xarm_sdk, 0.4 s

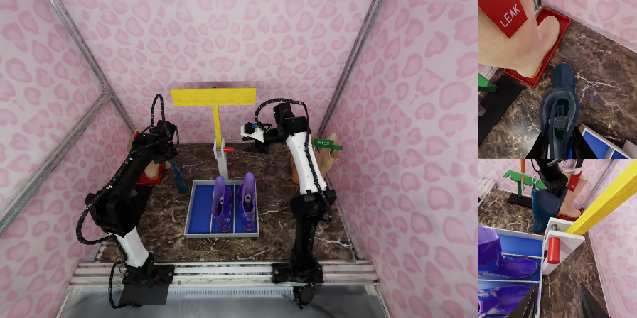R 401 -101 349, 16 85 -50, 96 -2 28, 46. L 438 267 243, 48 30 -82, 52 -85 -1, 22. Camera -112 -82 889, 63 1 -78, -1 -100 -2
right.set_servo_cartesian([400.8, -100.9, 349.4, 150.5, -54.9, 113.9])
right.set_gripper_position(417)
left.set_servo_cartesian([438.0, 267.2, 243.5, -179.0, -34.5, 30.8])
left.set_gripper_position(205)

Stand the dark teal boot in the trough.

right.set_gripper_position(428)
left.set_servo_cartesian([428.0, 269.5, 262.8, -177.4, -32.4, 29.9])
left.set_gripper_position(0)
